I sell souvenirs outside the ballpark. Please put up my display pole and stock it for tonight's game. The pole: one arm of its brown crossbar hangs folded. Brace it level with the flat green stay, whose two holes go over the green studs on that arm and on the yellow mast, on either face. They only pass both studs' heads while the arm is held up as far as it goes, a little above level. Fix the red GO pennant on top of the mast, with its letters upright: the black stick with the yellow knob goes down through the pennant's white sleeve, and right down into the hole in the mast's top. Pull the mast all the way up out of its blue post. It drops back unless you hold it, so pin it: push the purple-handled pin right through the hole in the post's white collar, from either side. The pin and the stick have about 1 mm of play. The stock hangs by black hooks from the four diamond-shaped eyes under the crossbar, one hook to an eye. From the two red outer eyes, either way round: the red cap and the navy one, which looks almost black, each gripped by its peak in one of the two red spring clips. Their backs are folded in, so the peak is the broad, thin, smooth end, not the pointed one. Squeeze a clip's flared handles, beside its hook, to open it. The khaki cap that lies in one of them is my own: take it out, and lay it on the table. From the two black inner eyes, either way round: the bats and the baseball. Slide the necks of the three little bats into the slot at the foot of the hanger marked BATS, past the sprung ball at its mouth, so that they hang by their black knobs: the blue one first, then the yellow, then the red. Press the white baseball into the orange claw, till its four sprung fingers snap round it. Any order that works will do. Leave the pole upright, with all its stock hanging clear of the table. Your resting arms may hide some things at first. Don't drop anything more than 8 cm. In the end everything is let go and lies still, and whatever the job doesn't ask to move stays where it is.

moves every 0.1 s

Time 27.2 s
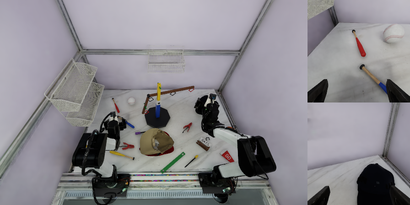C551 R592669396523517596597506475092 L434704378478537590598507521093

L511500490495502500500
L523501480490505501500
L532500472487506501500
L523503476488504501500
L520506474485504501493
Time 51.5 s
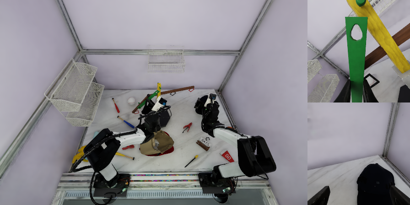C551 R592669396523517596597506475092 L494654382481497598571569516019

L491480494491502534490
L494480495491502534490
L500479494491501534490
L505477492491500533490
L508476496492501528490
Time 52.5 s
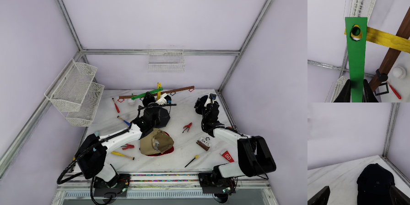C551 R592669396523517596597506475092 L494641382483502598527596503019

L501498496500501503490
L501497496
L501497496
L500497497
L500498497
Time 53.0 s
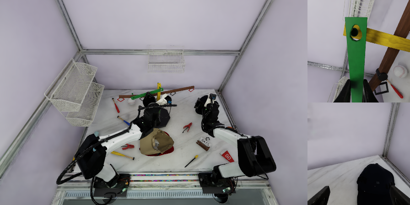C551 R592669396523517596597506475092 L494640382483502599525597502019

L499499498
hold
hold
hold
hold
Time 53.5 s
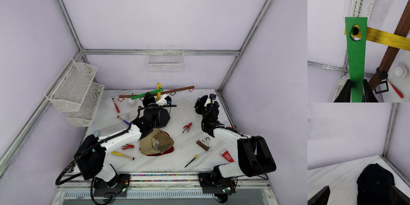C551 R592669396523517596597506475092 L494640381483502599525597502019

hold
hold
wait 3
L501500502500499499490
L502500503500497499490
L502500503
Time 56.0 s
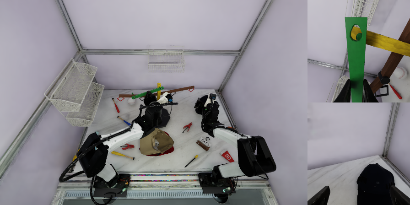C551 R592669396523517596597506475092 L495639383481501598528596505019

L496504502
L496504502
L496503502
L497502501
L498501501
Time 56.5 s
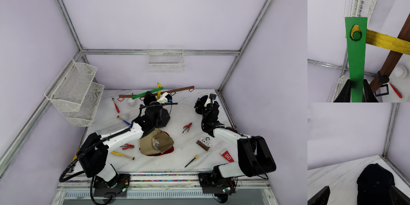C551 R592669396523517596597506475092 L494640383480502598526596503019

hold
hold
hold
hold
L500500500500498499490
L501502500499497500490
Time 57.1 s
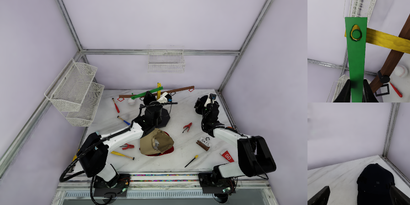C551 R592669396523517596597506475092 L494640383479502598526596503019

L501501501499496499490
L502501502499495499490
L502500501499496499490
hold
L501502498
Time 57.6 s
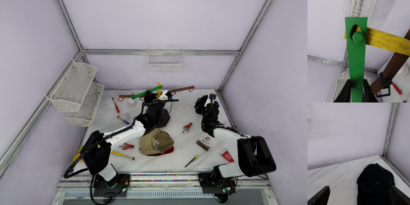C551 R592669396523517596597506475092 L493640385473503596526596504019

L502502498
L503501498
L503501498
L502501499
L501500499
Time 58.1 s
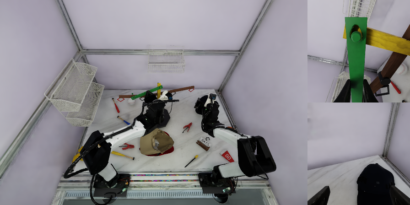C551 R592669396523517596597506475092 L494640384473504596527596504019

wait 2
L497503501501500498490
L495505502501499497490
L493507502502499496490
L492509502502499495490
L491510502502499496490
L494507501502499494490
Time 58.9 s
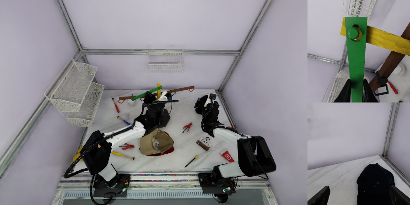C551 R592669396523517596597506475092 L493642384473503596531595505019

L498504499503500492490
L499504499502501493490
L499504500501501495490
L498504500
L497504500
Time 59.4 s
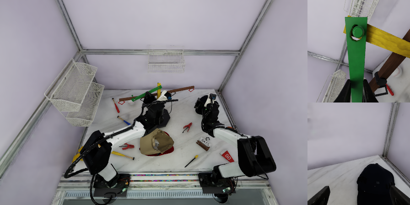C551 R592669396523517596597506475092 L493642384473503596536593507019

L497503500
L497503500
L498503499
hold
hold
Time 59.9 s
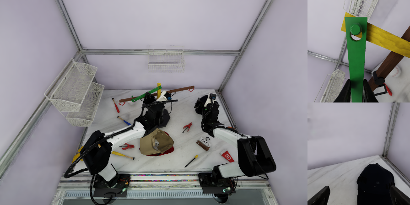C551 R592669396523517596597506475092 L493643384473504596537592507019

hold
hold
hold
L499499500500500501524
L499499500500500501524
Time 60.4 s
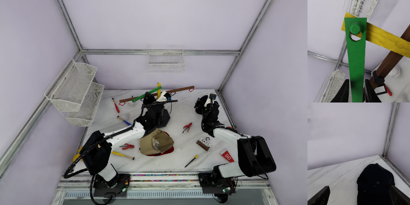C551 R592669396523517596597506475092 L493643384474504596538592507033

L499499500500499501517
hold
L499498500
L499498500
L503499490500499501500
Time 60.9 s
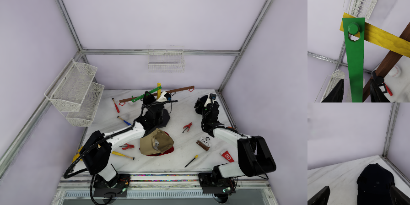C551 R592669396523517596597506475092 L493643384474504596537593506042

L506500481
L507500475499500501500
L508500475
L505500479
L503503484
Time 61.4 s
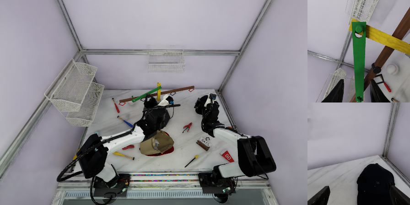C551 R592669396523517596597506475092 L496642376475503597537593507042

L502505486
L502505488499499500500
L502504488
L503503488
L504502488
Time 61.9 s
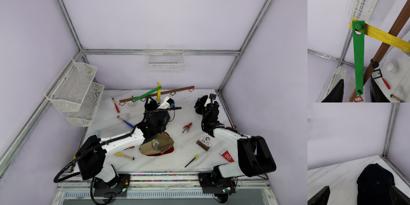C551 R592669396523517596597506475092 L496642373475503597536593507042

L503503491
L501504494
L500505496
L501505497
L501504497
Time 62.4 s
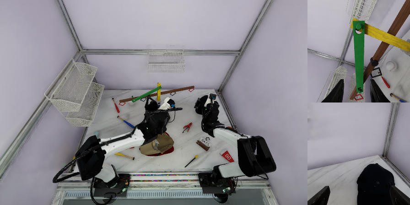C551 R592669396523517596597506475092 L497642371474503597536593507042

L501504497
L501504497
L501503498
hold
hold
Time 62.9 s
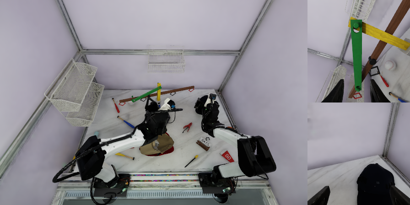C551 R592669396523517596597506475092 L497643371474504596536593506042

hold
hold
R504510489496502502493 L508513499497502497500
R507520478492505504493 L516526498493504494500
R510529467488507506500 L523537498489506493500
R512526469489507505500 L522533500490506494500
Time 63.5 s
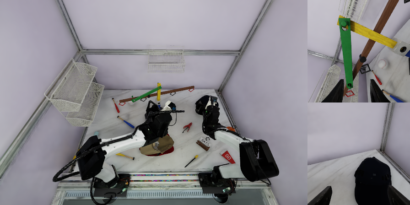C551 R594673391526524594596507472086 L500649369477510597541591500042

R512523468488508506493 L525536500489506493500
R511522466487509507493 L527540498487506492500
R512523461485510507500 L532542497486507491500
R510521465487509506500 L527536497488506493500
R513520466486510507493 L526536492486505493500
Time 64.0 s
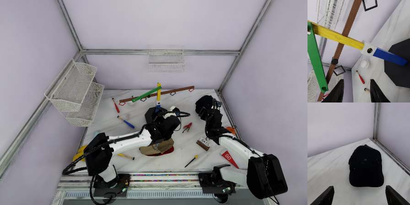C551 R598677380531536588592511463078 L509662367485525596548586484042

R516519466485511508493 L527535487485504493500
R519514463485513509500 L531536483483504492500
R516507473489511506500 L522530487486503495500
R513507472489511507493 L521529483484502496500
R511512468487510509493 L523526479483501495500
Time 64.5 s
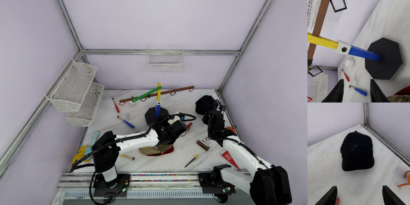C551 R601681370534552578587514453068 L518671361493542591554578468042

R511514464486510510500 L528524476482502494500
R512512461486511511493 L529526472481502495500
R510513461485511511494 L528528471479502496500
R509514461485510511500 L528527471479502496500
R509515460485510511493 L529527469479502495500
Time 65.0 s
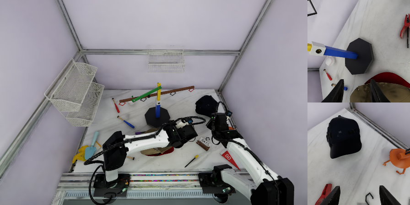C551 R605685357536567565579516440059 L530676351502560580560564451042

R509515458485510511493 L529527469479502496500
R508513459486509510500 L530527470480502496500
R507513460486508510493 L530527469479502496500
R507513459485508510493 L530527468479503496500
R507512461486507510500 L530526469480503496500
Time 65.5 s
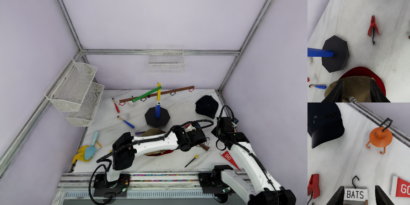C551 R609690344534580550570514430047 L543682339511576565563545437042

R506511460485506510493 L531526468479503496496
R505511460485505509493 L532526467479503496500
R504511461485504508500 L531526468480503496500
R504514461485503509493 L531526467480504496500
R505516460485504509493 L532526466480504496500
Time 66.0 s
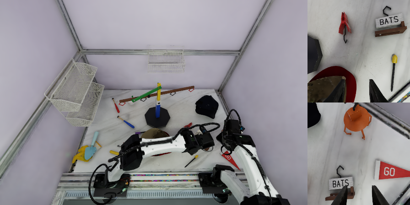C551 R613694332530589535560511421036 L555689328520587546563524426039

R504517462485503509500 L531524469481504496500
R504526471488502507500 L533523471482504495500
R505532479490502505500 L534522473484504494500
R506534486493502503500 L534520476486504494500
R505523494496501502500 L528516481489503495500
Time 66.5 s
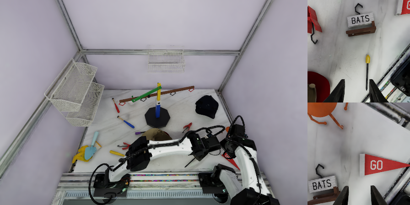C551 R617702323526594523553506415034 L566694318529591528561505421039

R503511499 L520519488492502498500
R501504500 L512522493494501500500
R499502498 L509525496496501501500
R499502496498499500500 L507526497497501502500
R499502495 L505526497497501502500
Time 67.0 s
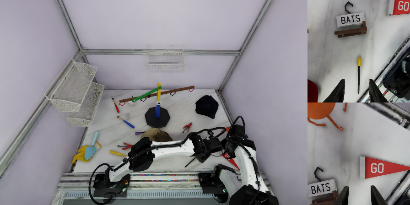C551 R618703324526594524552507415034 L570697316532592524561499421039

R499502495 L504527497497501503500
R499502495 L503528497497502504500
R499502495 L503527497497502504500
R499501495 L502527497497502504500
R499501495 L501524498498501504500
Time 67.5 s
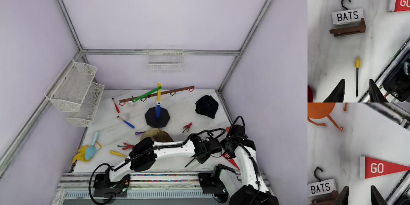C551 R618703324526594523553506415034 L570701315531592522561498421039

R499501495 L501522498498501504500
R499501497 L501520499498501503500
R500500498 L501518499499501503500
L501517499499502503500
L500517499499502503500
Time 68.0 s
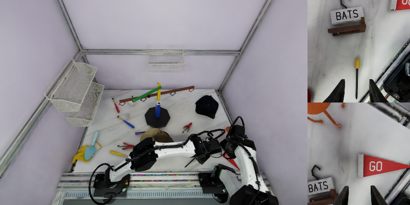C551 R617704323525594522553505416034 L570703315530593522561498421039

L500515499499501503500
L499510499
L500504499
hold
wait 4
R506512507503501498500 L502510508501502499500
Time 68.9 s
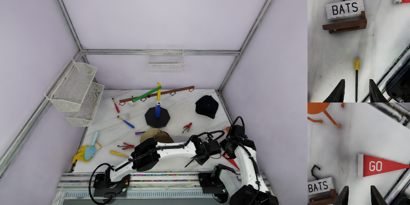C551 R618704323525594522553505415034 L570707315529594521561499421039

R512524513505501496500 L505521516501502498500
R513533513504501496500 L505530516
R511535511502500497500 L505532516501501500500
R510527511503500498500 L505529513
R509523510503500498500 L505524510
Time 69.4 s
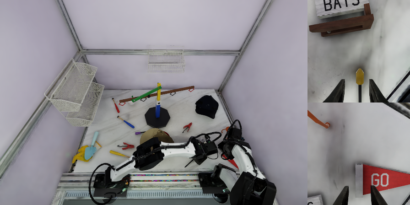C551 R621716325527594520551504414034 L572717318528594521559500419039

R506518506502500499500 L503518508500499500500
R502516502501499500500 L502514507
R500509501 L502509503
R499504502 L502505499499498499500
R498503502501500500495 L502502499499498499495
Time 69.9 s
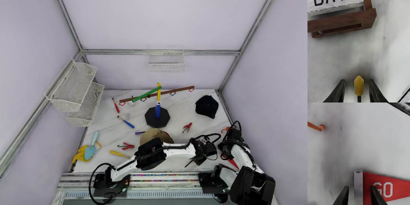C551 R622719325527594520551504414033 L572721318529594520558500419038

R498503501501500500495 L501502500499498500495
R498503501501500500491 L500502501499498500491
R499503501501500500491 L499502501499498500491
R499503500501500500491 L500501501499498500491
R498503500500500500491 L500502501499497500491
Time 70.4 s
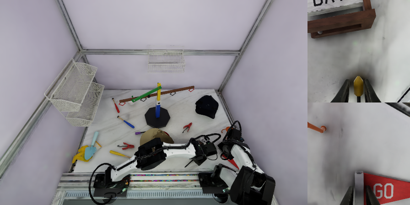C551 R622719326528594521551504414018 L573721318529594520559500419023

R498503499500500501491 L500501501499498500491
R499502499500500501493 L500501502500498500491
R499502499500500501494 L500500501500499500492
R499502499500500501495 L500500501500499500494
R499502499500500501495 L500500501500500500494
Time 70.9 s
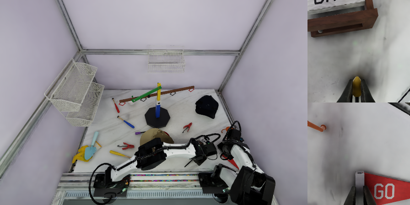C551 R622719326528594521552504414012 L573722318529594520560499420013

R499501499500500501506 L500500501500500500495
R499501499 L500500500500500500495
R496489495498500502500 L497483499500500501506
R494477490495500503500 L493467498500500503500
R496466495498500501500 L497461500500500501500
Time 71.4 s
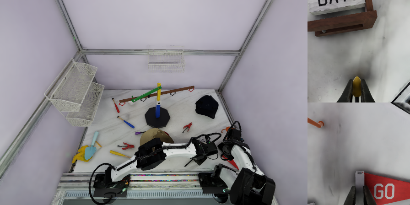C551 R621717324527594519552503414012 L572718318527594520560500420013

R501458505502500500500 L501462501500500499500
R501470504 L499474501
R500484500 L497482500
R498493497 L496488499
R498494499 L497489499
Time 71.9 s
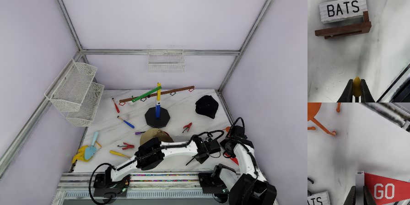C551 R622710326527594521552504414012 L573713318526594520560500420013

R499493500 L499488499
R500493501 L500488500
R500493502 L500488500
R501493503 L501488500
R501496502 L501488500
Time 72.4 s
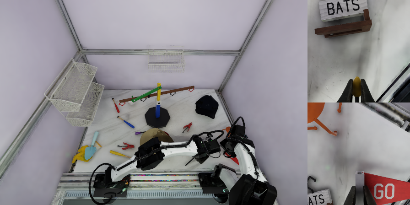C551 R621708326527594521552505414012 L572713318526595519560500420013

L501489500501500497500
L501491501
L501496500
L500503500
L499508500
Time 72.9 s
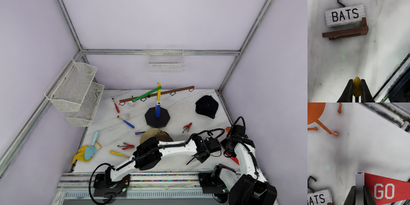C551 R622708326527594521551505414012 L573708318529594520560499420013

L499507501
L500506501
L501504500
L500504500
L500504500
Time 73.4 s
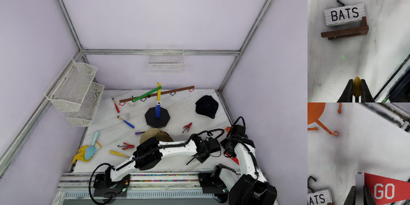C551 R622708326527594521551505414012 L573709318529593520560498420013

L499504501
L499503501
L499503501
L499503500
L499503500
L499503500
R481487509507498501500 L490485512500497493500
R463475518514496503500 L481468523499494485500
R453463524520493502500 L467447529498492477500
R455460522521495501500 L468422533499490468500
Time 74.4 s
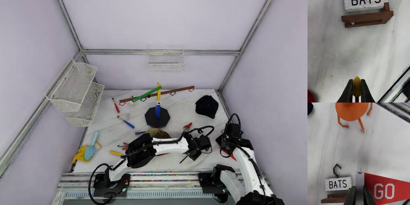C551 R610699333522589540561519423012 L561708323532593520565494424013

R474476510512501500500 L487429523500493470500
R481484505509503499500 L496440514501498474500
R483486503509503499500 L497457509501501479500
R475482505512499498500 L485465508500502482500
R482482505511501498500 L486465510501501484500
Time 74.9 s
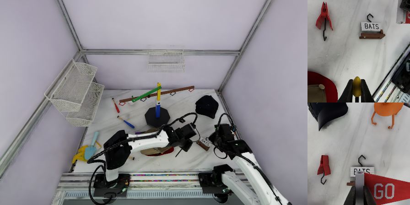C551 R597691336516582555567532433012 L552692329552583523567478429013

R474474509515500499500 L482447516504502479500
R463468513518499500500 L478436517506505476500
R457468513519496501500 L474436516507506477500
R463471513518499501500 L479437515509507478500
R470474512517501501500 L485444510510509481500
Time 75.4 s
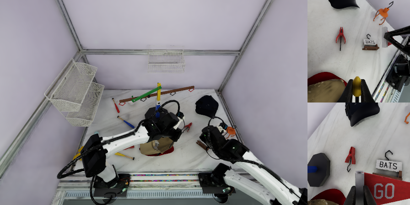C551 R579681339506571571574544450012 L540674337568568528562467429013

R479478511515502500500 L491460504508510486500
R476477510515500501500 L489461505508510486500
R473475510516499501500 L487457506509510485500
R465472509517496502500 L483451508510510483500
R472475509515498502500 L487453505510510484500
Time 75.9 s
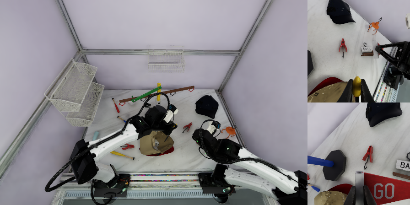C551 R566675341498560580578552464012 L533663343578556529554464424013

R472475509515497501500 L489451503511511484500
R470473508515496501500 L490451502512511484500
R463471508516494500500 L487447504513511483500
R470474507515495500500 L489451502512510485500
R472479507515495499500 L488449501513510484500
